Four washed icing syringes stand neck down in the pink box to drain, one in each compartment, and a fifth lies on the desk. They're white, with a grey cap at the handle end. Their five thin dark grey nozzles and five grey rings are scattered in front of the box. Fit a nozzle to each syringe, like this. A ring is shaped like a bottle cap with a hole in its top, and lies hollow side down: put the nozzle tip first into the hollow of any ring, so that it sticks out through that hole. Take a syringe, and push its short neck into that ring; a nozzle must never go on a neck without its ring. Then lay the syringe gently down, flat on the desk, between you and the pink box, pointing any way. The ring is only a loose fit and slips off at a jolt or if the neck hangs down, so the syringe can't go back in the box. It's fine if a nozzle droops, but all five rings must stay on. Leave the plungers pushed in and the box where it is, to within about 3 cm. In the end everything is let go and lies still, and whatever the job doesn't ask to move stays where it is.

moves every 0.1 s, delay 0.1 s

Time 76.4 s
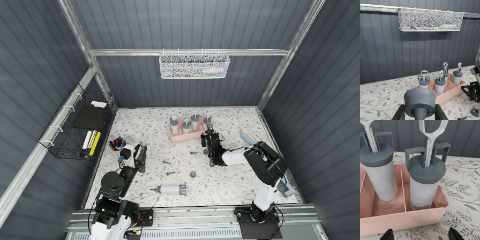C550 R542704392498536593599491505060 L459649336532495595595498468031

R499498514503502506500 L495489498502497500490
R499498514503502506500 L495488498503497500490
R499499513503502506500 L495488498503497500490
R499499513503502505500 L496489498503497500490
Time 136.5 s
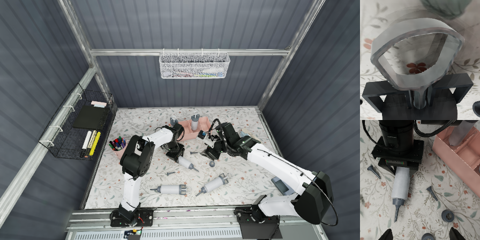C550 R529682350445576534544492589062 L498723355527595485556498583043

R518527491488499485500 L495505500499499503500
R518527491488499485500 L497499500499499502509
R518526490488499485500 L498490500
R519527490487499485494 L499478500
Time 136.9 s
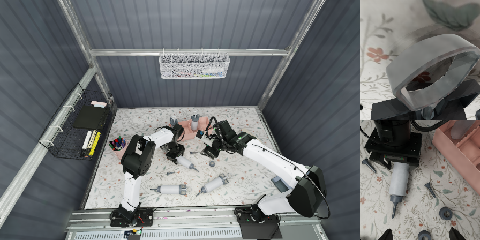C550 R529684352449581531542492590062 L497725355524596484555500584057

R519526490487499484495 L499466501
R519526490487499484500 L500455502502502499500
R520526489487499484500 L499447501503503499500
R521526488487499484500 L497451497505508499500
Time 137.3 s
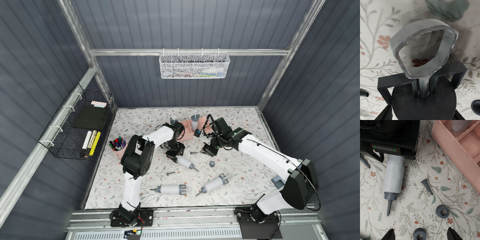C550 R529686355454585528540492591057 L497721355523596483554502584057

R521526487487499484500 L495457495506512498500
R521526487487499484500 L493470491508519498500
R521525487487499484500 L493479490510524498500
R522525487487499484500 L493485490512527497500
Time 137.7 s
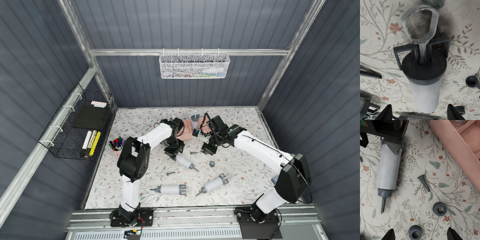C550 R530690358461589525538491592057 L496711354522596485562498578057

R522524487487499484500 L493489490513529497500
R522524486486498484500 L494490494514529497500
R522524486486498484500 L496490497515530496500
R522524485486499484500 L496490497516530496480
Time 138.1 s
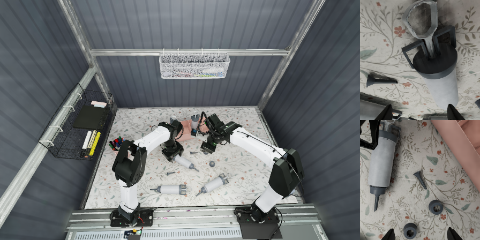C550 R530692360468592522536490593057 L493711350519597487580492560057

R523524484486499484500 L496490497516530495480
R523523484486499484500 L497489498516530495489
R523523485486499484500 L498489499516530495500
R523522485485499483500 L498490499517531495500
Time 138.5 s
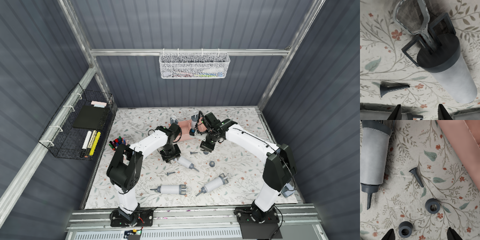C550 R531695363474595519535490593057 L490711347519598492592486536038

R524522484485499483500 L498491499517531495500
R524522483485499483500 L498490499517531495500
R525522481485498483500 L499490500517531495500
R525521482485498483500 L499490501517531495500
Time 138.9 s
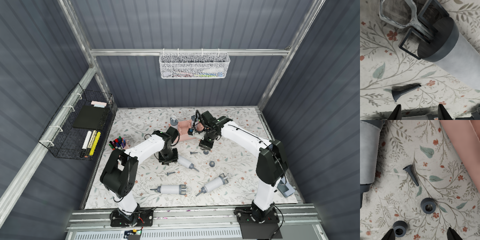C550 R531698366481597516533491594057 L488712343519598496598481508038

R525521482485499483500 L499490501517531495500
R525520482485499483500 L499490501517530495500
R526520481485499483500 L499490501517530495500
R526520481484499483500 L499490501517530495500
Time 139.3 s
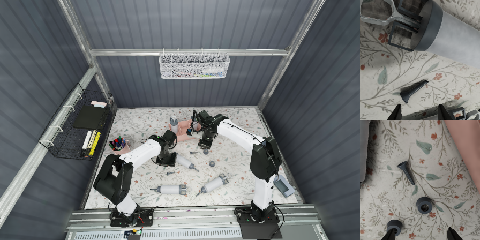C550 R532701368488598514531491595057 L486713340522598501596479480038

R526520481484499483500 L499490501517531495500
R526519481484499482500 L499491501517531495500
R527519480484498482500 L499491501517530495500
R527518480484498482500 L499491501517530494500
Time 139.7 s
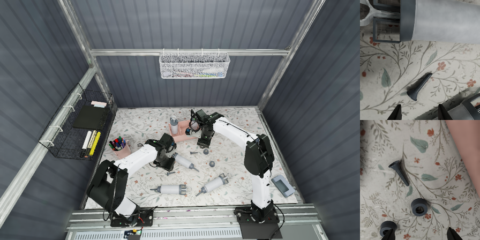C550 R532704371494599511529491595057 L484713337524597505586481452038

R527517479484498482500 L500490501517530494500
R527517479484498482500 L501490501516530493500
R528517479484499482500 L502490501516531493500
R527518478483499482500 L502490500516531493500
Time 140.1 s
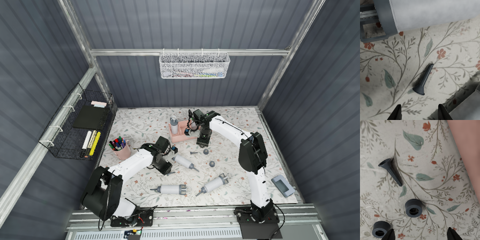C550 R532706374501600509527491596057 L481714335527596508570486430038

R527519477483499483500 L503490499516531493500
R527520475484499484500 L504493500515529492500
R527520473485499486500 L505496501514525492500
R526517473486499487500 L506497503512520493500
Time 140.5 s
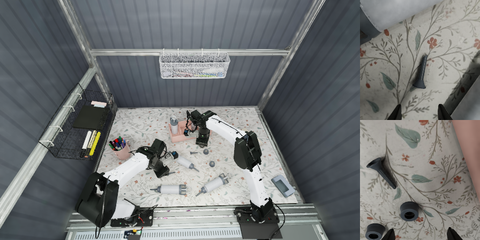C550 R533710376506600507526492596057 L479715333531595509552491415038

R525516473486499488500 L507496504510515493500
R524518472486500488500 L509495507509511493500
R524519472485500488500 L508496507508509493500
R524520471485500488500 L508497507508508494500
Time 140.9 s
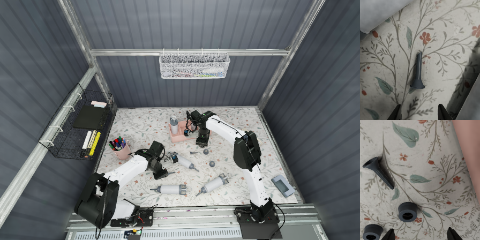C550 R533711376507599507526491596057 L478718331533594509538495408038

R524519471485500489500 L507496506507506494500
R524516471486500489500 L508494507506505494500
R524515471486500489500 L508492507505504494500
R524513471486500489500 L508491507505503494500
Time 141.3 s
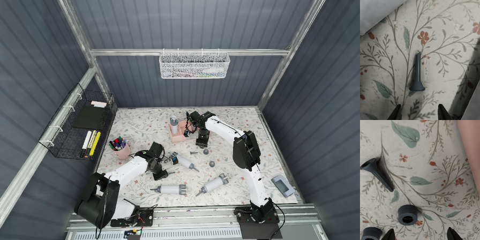C550 R533712376508599506526492596057 L478719331534593510535497406038

R524512471486500489500 L507491506504503494500
R524512471486500489500 L507491506504502494500
R523511473487500490500 L506492505503502495500
R519507477488500491500 L505493503503502496500
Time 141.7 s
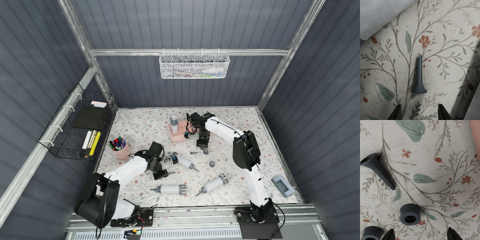C550 R535714375510599504525493596057 L479718332536593510534497406038

R515503481491500493500 L503495502502501498500
R510500486493500495500 L502497502
R506497490496500497500
R504497494497500498500
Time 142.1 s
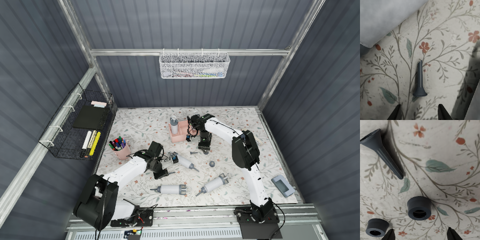C550 R539716370516599496525500597057 L480717333540591512532499405038

R501498497
R500498499
R498498501
R498499502
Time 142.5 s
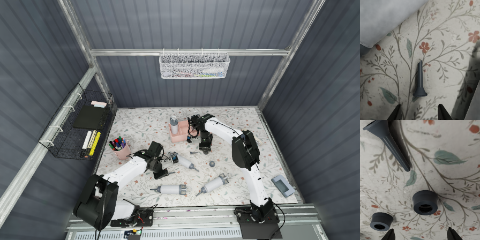C550 R540716368518598493525502597057 L480717333540591512532499405038

R498499503
R498499503
R498499503
R498499502
hold
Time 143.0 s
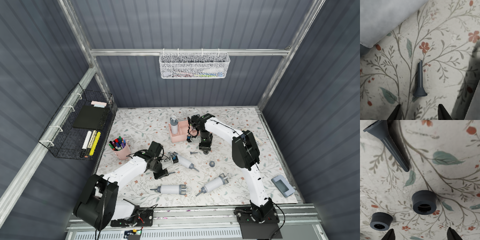C550 R540715369518598494525502597057 L480717333540591512532499405038

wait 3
R500504501 L500503500
R500506502 L500506500
R500513503 L501513500
R501520503 L501520499
R502524503 L500525497
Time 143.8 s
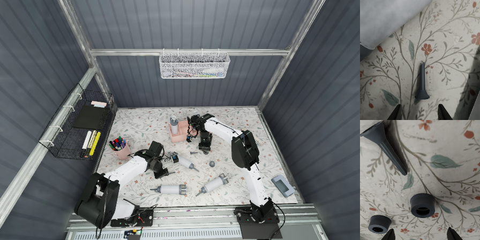C550 R539717369518598494525501597057 L481718334540591513533499406038

R503526501 L499526495
R503522501 L499520497
R502517500 L500515499
R502510500 L500510498
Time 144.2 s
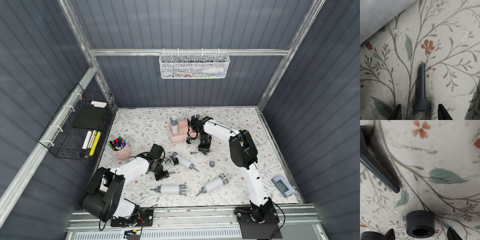C550 R539723370518598494526501597057 L481724334539591512533498406038

R502507499 L499508497
R503506498 L498506495
R503506497 L498507494
R504506497 L497507493
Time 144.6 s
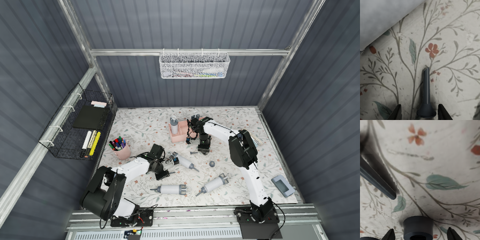C550 R539724371517598495526500597057 L481725335540591514533500406038

R504506497 L497507493
R504504497499500500464 L498506493499500501471
R502502499500500500463 L499503496499500501471
R501500500500500500481 L500501498500500500485
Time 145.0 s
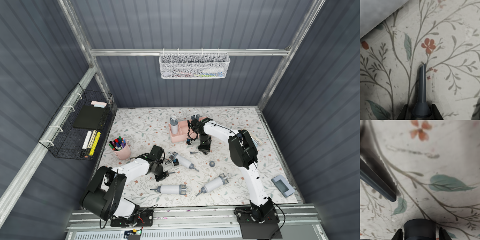C550 R540725370518598494525501597035 L481726334539591513533499406021

R500499500500500501490 L499501499500500500491
R500499500500500501490 L499501499500500500491
R500499500500500501490 L499501499500500500491
R500495500 L499496498
R500490500 L499491498
R500479498501500502490 L500479498501501501490
R499468496501500505490 L502467498503503501490
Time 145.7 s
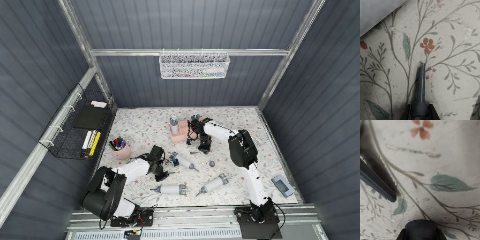C550 R540725370518598494525501597031 L480726333539591512533499406019

R498457491502500511490 L506454500508506502490
R495448487504500517490 L508447501512508504490
R491446481505500523490 L508448498514510506490
R486449481506500528490 L506450495516512509490
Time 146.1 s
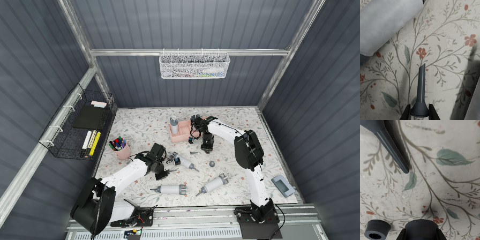C550 R542717367511599494526503597031 L483714332538591518527507404019

R482455481506499530490 L505452495517512510490
R480458482506499532490 L504452495518513511490
R478458483506499533490 L504451497519512510490
R477456484506498534490 L504450498519512510490
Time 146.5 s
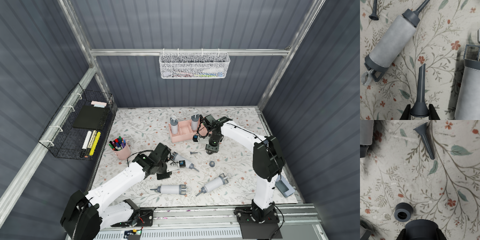C550 R541707360490599498526505596031 L486702330535590526514523404019

R477454484507498534490 L504449499520512510490
R476453483507498534490 L504448499520512510490
R477452482507498534490 L504447499521512510490
R477451482508498535490 L503447499521512510490
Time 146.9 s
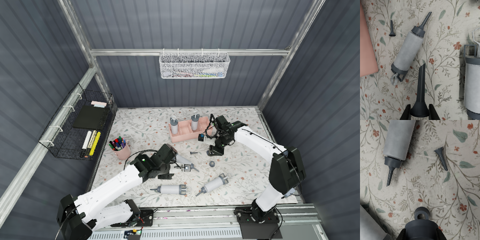C550 R539697352460592502525509596031 L491686328532586539495543410019

R478450482508498535490 L503446499522512509490
R478449482507498535490 L502446499522512509490
R478447483507498536490 L502445499522512509490
R479447482507498536490 L503445499522512509490
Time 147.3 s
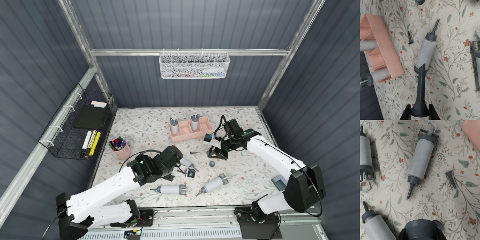C550 R537688346436577506523511597031 L494672326532580550477558422019

R480446481507498536490 L503445499522512509490
R481444480507498535490 L504447500522512510490
R482442481507498536490 L504448500522511510490
R484441481507497535490 L504448500522511510490
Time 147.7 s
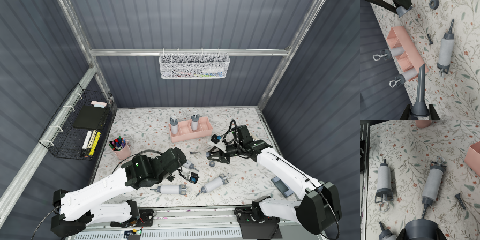C550 R534679339417555511521513597031 L498657324535572560462570439019

R485441481508497535490 L504448500522511510490
R486439480509497535490 L503447500522511510490
R487438478509497535490 L503447500522512510490
R488435477510496535490 L504446499522512509490
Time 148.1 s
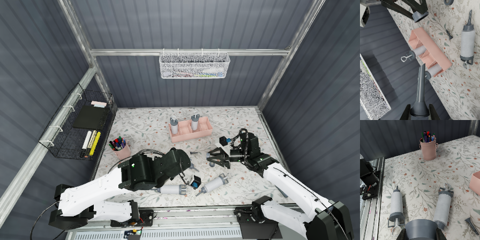C550 R531671334405529515520516597031 L502643322539562568448576460019

R488433476511496535490 L504448499522512509490
R490432475511497535490 L505450498521511509490
R493431474511498535490 L506460499518509508490
R496431475512500535490 L507469500515506506490
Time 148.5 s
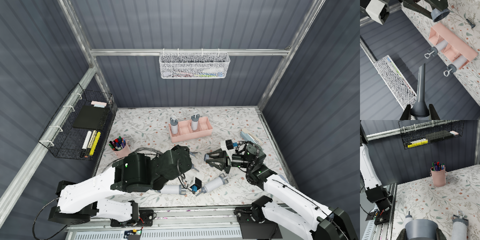C550 R527662327401502513513518598031 L505630320544552573438577483019

R501439482511501529490 L504479501511503504490
R503444485510502526490 L505485502507501502490
R504450487508502524490 L505487502505500499490
R503457486507501522490 L505488502504500497490
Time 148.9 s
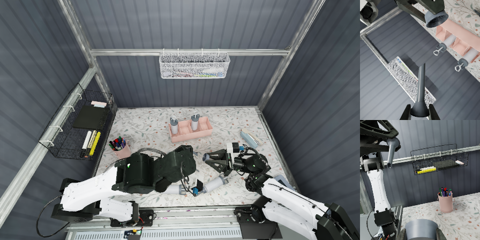C550 R525651322403479512509514599031 L508627320544549575432573493019

R504463488506501520490 L504489501504500497490
R505465489505502518490 L504489502503499496490
R505467490505502516490 L505492502503499497490
R505469490504502515490 L505493502502498497490
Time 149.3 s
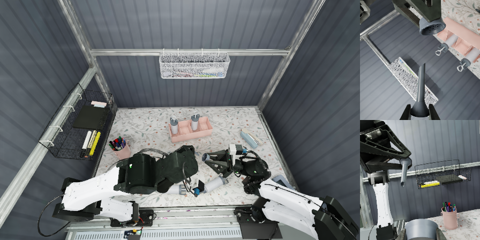C550 R524645319407466511508512599031 L509627319545548575431573494019

R505472492504501514490 L505494502502499497490
R505475492503501513490 L505494502502499496490
R505477493503501512490 L504493502502498496490
R506479492503501510490 L502492502502498496490
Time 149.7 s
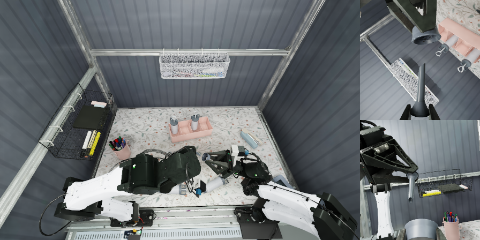C550 R524642318410459511508511599031 L510628319545548575431572495019

R506481494502500509490 L501492502502498496490
R505484495502500507490 L501491502502498496490
R505485495501500506490 L500491502502498496490
R504486495501500506490 L500492502501498496490
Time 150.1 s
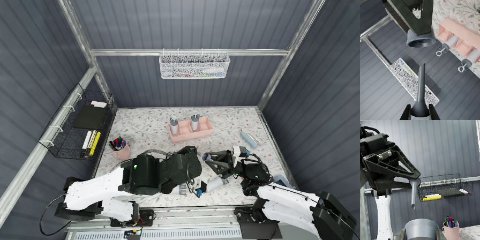C550 R524640317411456512508510599031 L511628319545548576431572495019

R504486495501500506490 L500492502501499496490
R504487496502500505490 L500494502501499497490
R504490497502500504490 L500494501
R503492498 L499496501
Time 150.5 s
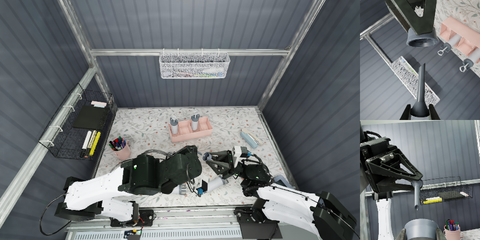C550 R525639317412453512508510599031 L511626319545546576433574495019

R502495499 L499497501
R500497499 L499497500
R500498500 L499498500
L499498500
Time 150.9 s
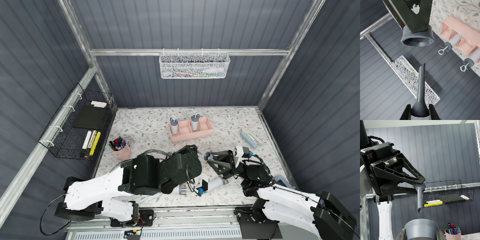C550 R526637316413451511508509599031 L511626320545546577433574495019

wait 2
L501500499
L502501499
L506503499
L509506500
L513509499
L516513499
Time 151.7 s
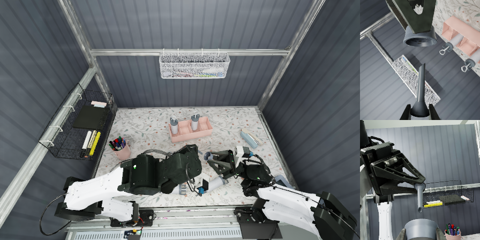C550 R526637316414451511508509599031 L512625320546545577434575495019

L517517498
L516519498
L514518498
L513517499
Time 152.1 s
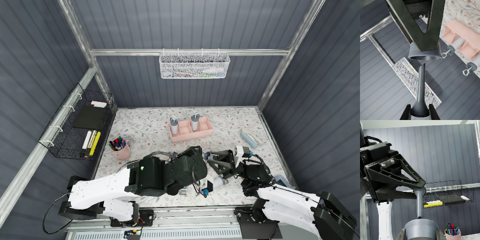C550 R526637316414451511508509599031 L516628319546544577435575496019

L512516499
L512517499
L513517499
L513518499
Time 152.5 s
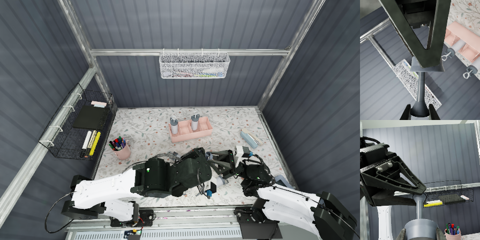C550 R525637316413451511508509599031 L519630319546544577435576496019

L512517499
L511516498
L511516498
L510515499
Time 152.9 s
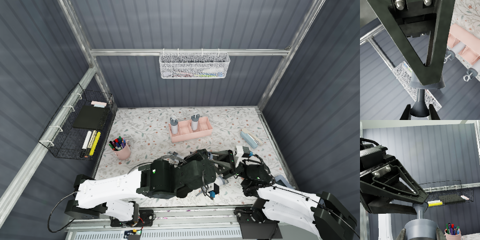C550 R525637316413451511508509599031 L521632319546544577435576496019

L509514499
L508513499
L506512499
L506511499
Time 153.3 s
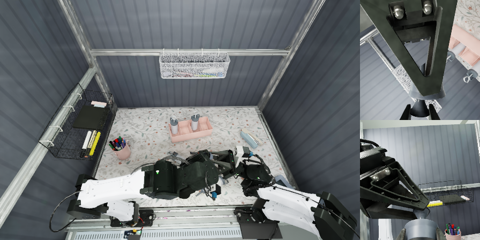C550 R526637316413451511507509599031 L523633319546544577435575496019

L505511499
L505511499
L505511499
L504509499
L502506500
L500503500
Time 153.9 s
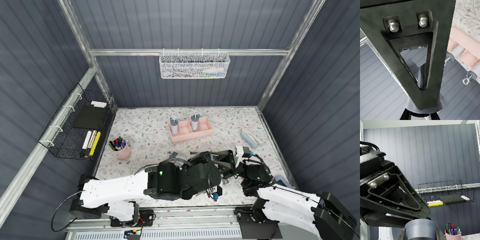C550 R525637316413451511507509599031 L524635318545545577434575495019

L500502500
L500502500
hold
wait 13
L500501499500500501518
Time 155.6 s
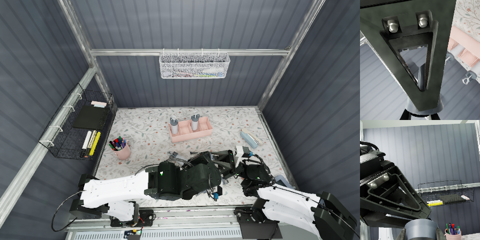C550 R525637316413451511507509599031 L524635318545545577434575495019

L499501499500500500518
L500500500500500500513
hold
hold
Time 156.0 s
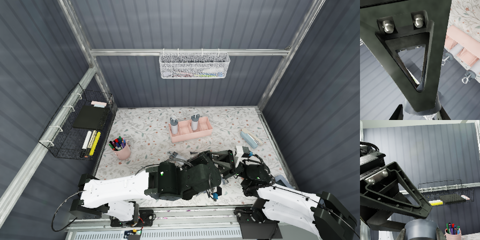C550 R525637316413451511507509599031 L524636318544545577433574495035

hold
L500498500
L499497500
L495493501
R500500501 L490489502499500498500
R502503503499501499490 L485487505499498494500
R503505504499502498490 L480486508498496490500
R506509507499504497490 L478491513497492484500
R507514509499505495490 L478497518496489479500
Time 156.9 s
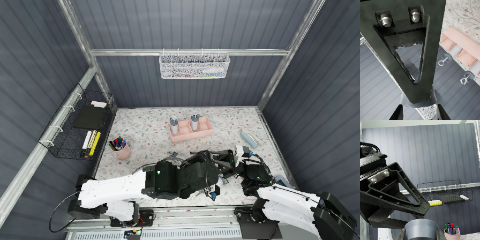C550 R526637317413451512509509599031 L521636319545546577435576493035

R507520510498505493490 L483502520496487475524
R505524511497505492490 L487503521496486471524
R504525510497505492490 L489501522496485468513
R504525510497505492490 L490499523496485467500
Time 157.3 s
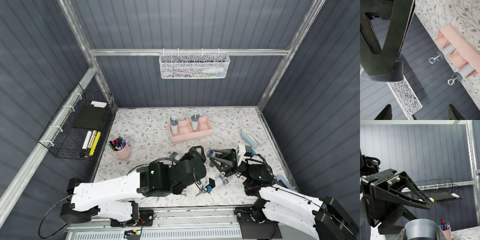C550 R529639320413454518515509598031 L516642325543543580449584482058

R504524510497505491490 L490497524496484466500
R504523510497505491490 L490498524496485465500
R503523509497505491490 L489499524497485465500
R501525509497505491490 L489500525497485465500
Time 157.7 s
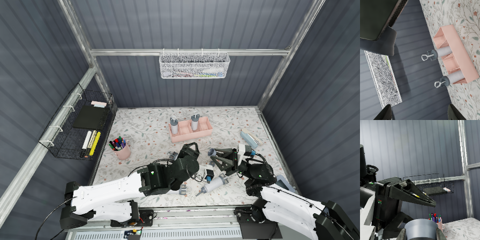C550 R531643323412458524522509597031 L512649332540538583473592471059

R501526509497506491490 L489499525497485465500
R501525509497506491490 L490498526498485465500
R501524510497507492490 L489499526498485465500
R502522511497508492490 L489500527498485465500
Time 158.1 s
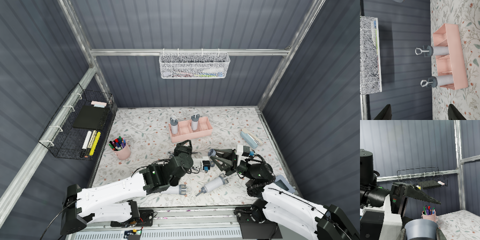C550 R531647325411464528527508596031 L509657340535534587500593464059

R501523512496508492490 L489501528498485465500
R502522512496509492490 L490503528498485466500
R501522512496509492490 L491506529498485467500
R500522512496509492490 L491508529498485467500
